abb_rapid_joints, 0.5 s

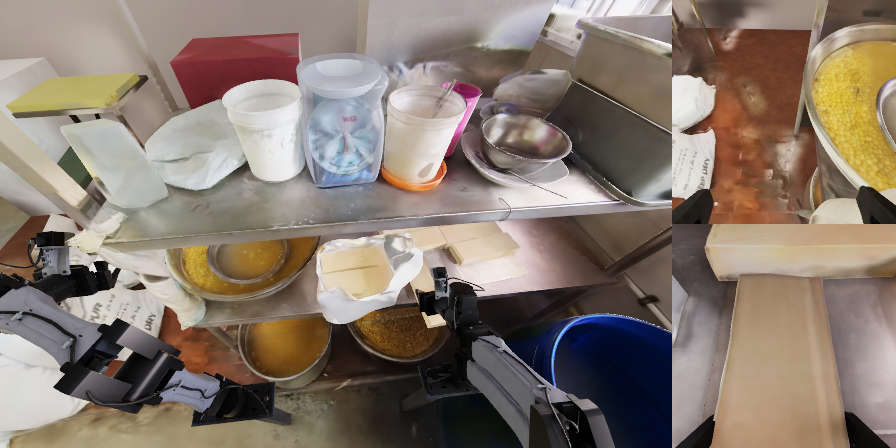R joints -1 43 2 6 -4 -3, 248 -297 38, 81 6 -59, 7 -100 0, 76. L joints 64 90 96 -61 50 47, 274 583 307, 84 -1 -54, 1 -100 2, 92. Camera -101 26 827, 65 -4 -76, -9 -100 -2
T_ROB_R: MoveAbsJ [-1.0,43.1,2.3,5.6,-3.7,-3.5], vmax, fine, tool0;
T_ROB_R: g_MoveTo 75.6;
T_ROB_L: MoveAbsJ [64.0,90.3,95.7,-60.7,49.8,46.7], vmax, fine, tool0;
T_ROB_L: g_MoveTo 92.0;

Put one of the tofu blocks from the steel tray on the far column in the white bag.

T_ROB_R: MoveAbsJ [-1.2,34.4,8.8,-9.4,-4.0,-3.1], vmax, fine, tool0;
T_ROB_R: g_MoveTo 73.4;
